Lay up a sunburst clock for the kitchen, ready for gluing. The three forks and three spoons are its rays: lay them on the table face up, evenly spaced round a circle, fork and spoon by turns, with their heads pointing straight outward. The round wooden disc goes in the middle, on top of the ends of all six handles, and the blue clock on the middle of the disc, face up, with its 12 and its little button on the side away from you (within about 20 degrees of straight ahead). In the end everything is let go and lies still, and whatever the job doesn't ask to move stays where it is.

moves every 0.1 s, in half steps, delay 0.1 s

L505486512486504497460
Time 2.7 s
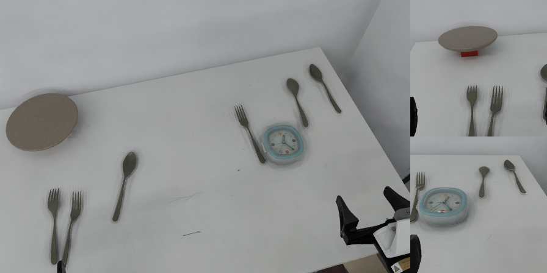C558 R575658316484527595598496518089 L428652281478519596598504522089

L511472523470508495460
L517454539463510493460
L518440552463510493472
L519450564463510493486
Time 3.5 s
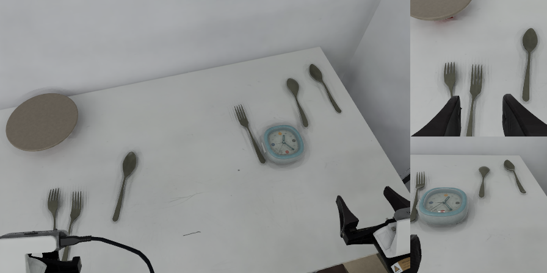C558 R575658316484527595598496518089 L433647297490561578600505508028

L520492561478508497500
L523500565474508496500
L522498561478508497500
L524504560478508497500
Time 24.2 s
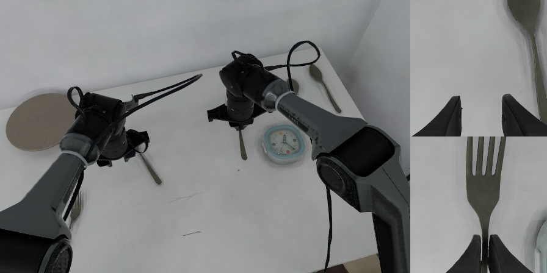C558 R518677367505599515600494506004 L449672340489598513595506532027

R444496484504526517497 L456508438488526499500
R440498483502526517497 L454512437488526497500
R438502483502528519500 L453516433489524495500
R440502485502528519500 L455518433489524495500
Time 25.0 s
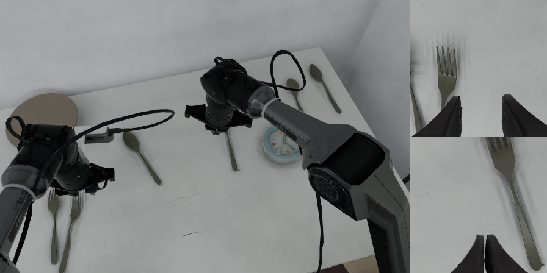C558 R508675363497599516599505485000 L438670326493599511599506513027

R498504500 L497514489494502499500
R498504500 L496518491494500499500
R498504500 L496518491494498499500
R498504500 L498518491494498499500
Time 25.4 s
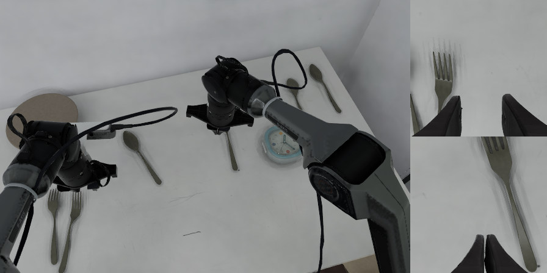C558 R508675363498599516599505484000 L438670326493599510599506511027

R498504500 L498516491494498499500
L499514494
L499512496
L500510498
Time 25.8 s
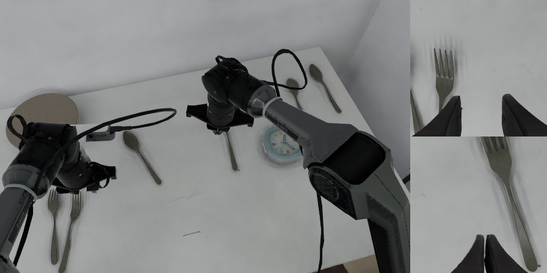C558 R508675363498599516599505484000 L438671325492599509599506511027

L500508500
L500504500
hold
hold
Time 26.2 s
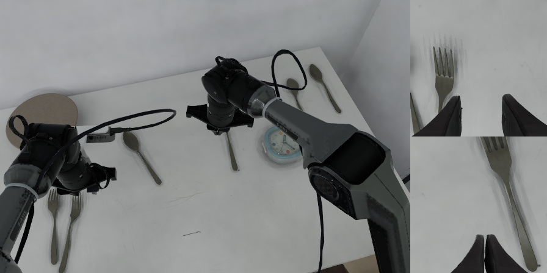C558 R507675363497599516599505484000 L438671325493599508599506512027

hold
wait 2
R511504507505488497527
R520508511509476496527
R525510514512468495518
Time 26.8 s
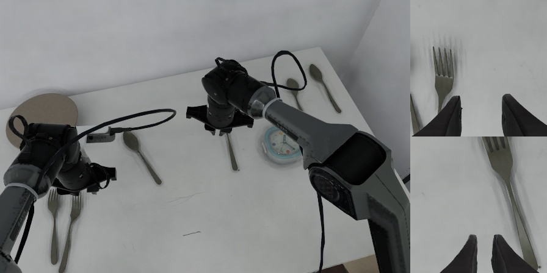C558 R509677363497598517600504491026 L438671325493599508599506512027

R526508519512468495500
R526506519510474494500
R522506518509478496500
R519506515507482496500
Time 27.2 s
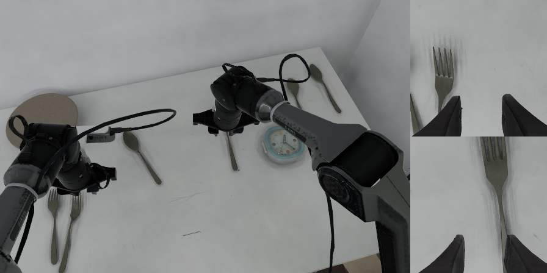C558 R512678364496598521600502506027 L438671325493599508599506512027

R519508515507482496500
R517508515507482496500
R515506514507486498500
R511502513504492499500
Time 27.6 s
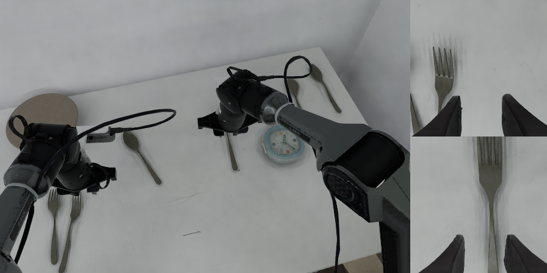C558 R514680365496597523599500514027 L438671325493599508599506512027

R508498510
R506496510
R504498507
R504498507
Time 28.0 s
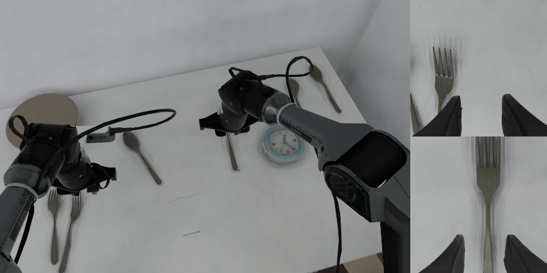C558 R514680366496597523599500516027 L438671325493599508599506512027

R504498507
R503498505
hold
hold
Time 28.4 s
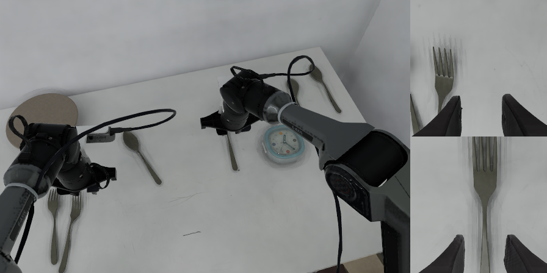C558 R515680366496597524599500516027 L438671325493599508599506512027

hold
R500522502
R500544502
R500558502500498500500
R502564500
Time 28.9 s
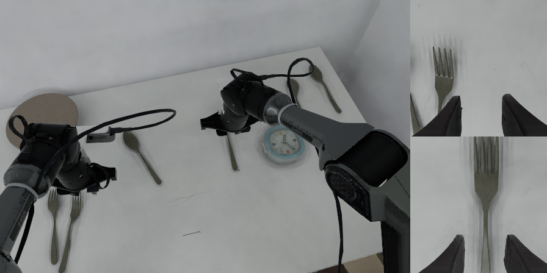C558 R515683367495597525599501517027 L438671325493599508599506512027

R502558499
R502548499
R500540498
R500538498
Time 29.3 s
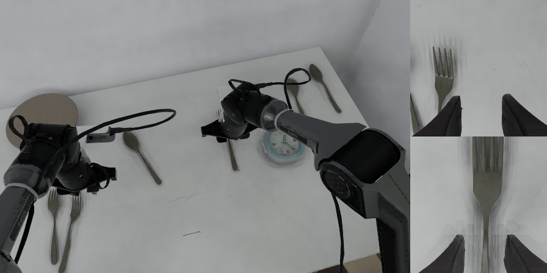C558 R515689367495597525598501518027 L438671325493599508599506512027

R500532498
R503524497
R503518497497502497473
R503516497499502498473
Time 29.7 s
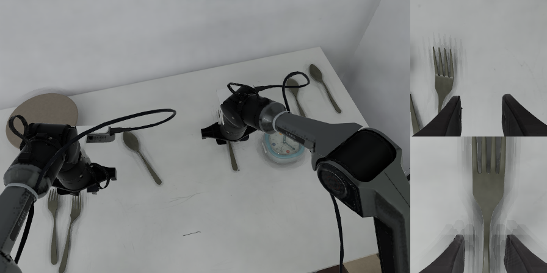C558 R515691367495597526598501518009 L438671325493599508599506512027

R503516497499502498488
R501516496
R501516496
R501514496
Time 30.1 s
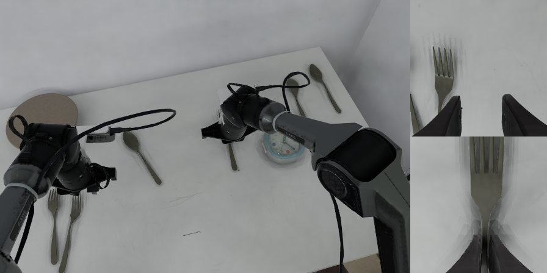C558 R515691367495596526599501517004 L438671325493599508599506512027

R499496496
R499478496
R501448494
R502418492
R499422496
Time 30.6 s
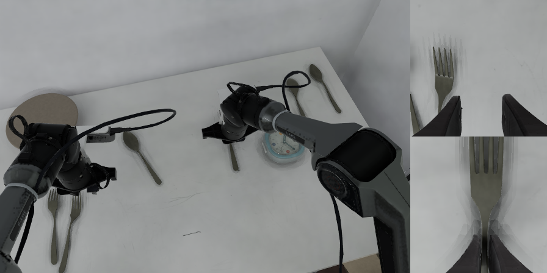C558 R516689366498597524599498516004 L438671325493599508599506512027

R494436499
R492456500
R492468498
R492468498
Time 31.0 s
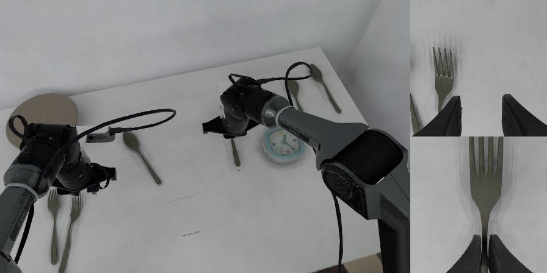C558 R516685367498597524599498517004 L438671325493599508599506512027

R492470498
R492474498
R494482499
R496490499
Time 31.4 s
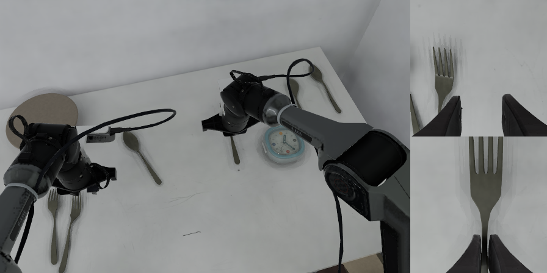C558 R515681367496597525599499517004 L438671325493599508599506512027

hold
hold
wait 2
R486496497499510504497 L485510476496506499500
R473492491500520508497 L469518451492514498500
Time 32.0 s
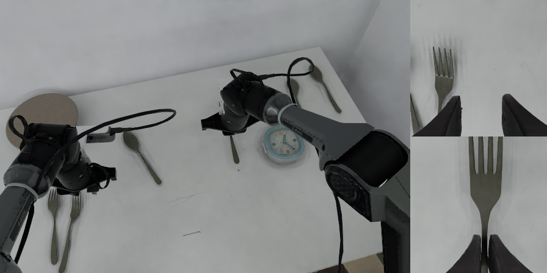C558 R514680367496597525599500515004 L436672323493600507599506510027

R464490487500530510497 L459522434489518495500
R474496489501524506497 L469514451493514496500
R474498489499524506497 L472520454493512494500
R474502489499524504497 L472530448489512493500
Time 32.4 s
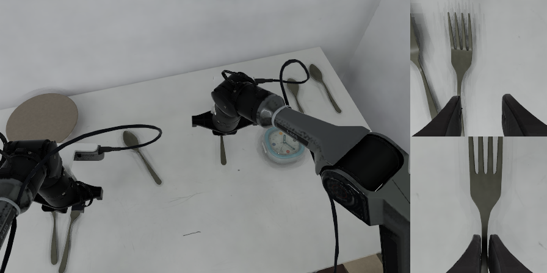C558 R508678364494596526600506503004 L431675315496600502600504503027

R471504491501530506497 L466540436486514490500
R481510493500524502497 L477530453489510493500
R473514491499528504497 L492516475495506495500
R464512489501536506497 L502504490
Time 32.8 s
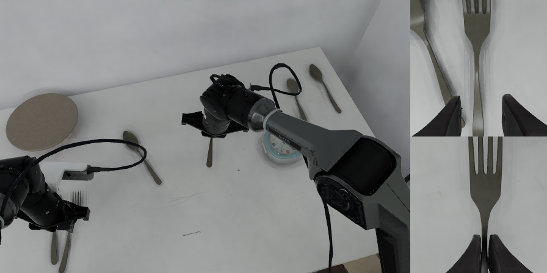C558 R503676362493596527599510489004 L426680307499600497600500497027

R452516484500544508497 L503502495
R449518483500548510497 L504502493
R456538485500542508497 L504502493
R466554489501536504497 L503502495
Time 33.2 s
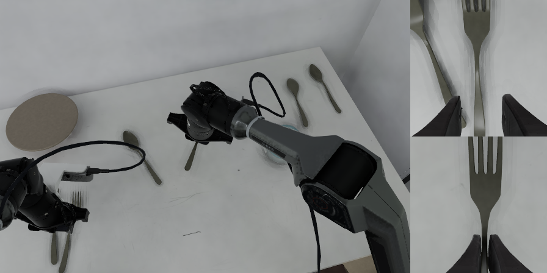C558 R494678358493596528592517465004 L426680307500600497600500496027

R485564501502524500497 L503502497
R494562509504512499497
R501550511504504499497
R506542508
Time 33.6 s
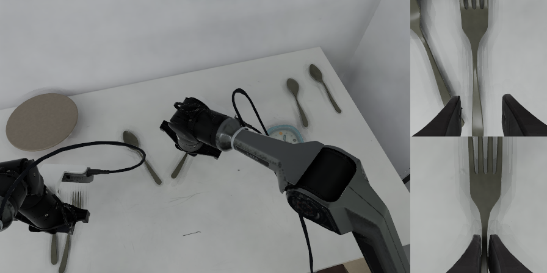C558 R491686357495596529588518456004 L427680306501600497600499496027

R507538506
R507536506
R509528506
R509522506
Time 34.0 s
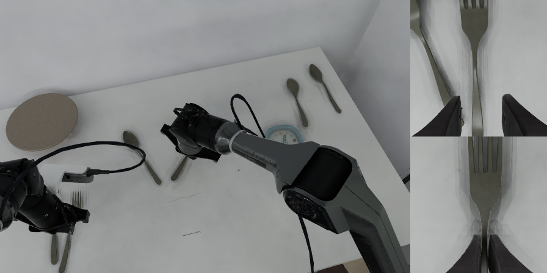C558 R491689357495596529588518455004 L427680306501600497600499496027

R509518504501500494524
R509516504501500496524
R509516504501500496516
R509516506
